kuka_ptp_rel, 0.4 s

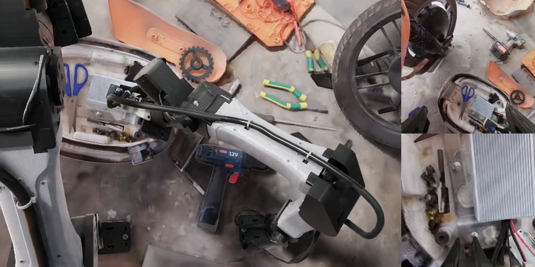R joints 49 104 80 -44 -8 -21, 256 103 103, 13 36 -92, 95 -31 1, 13. L joints 4 89 134 -90 -6 -12, 318 272 425, 69 17 -70, 30 -95 7, 91. Camera 48 154 884, 21 -22 -95, -5 -98 21

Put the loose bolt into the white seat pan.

R: PTP_REL {A1 -0.14, A2 0.79, A3 -0.38, A4 0.96, A5 -0.48, A6 -0.37}
R: GRIP(0.0)
L: GRIP(91.8)
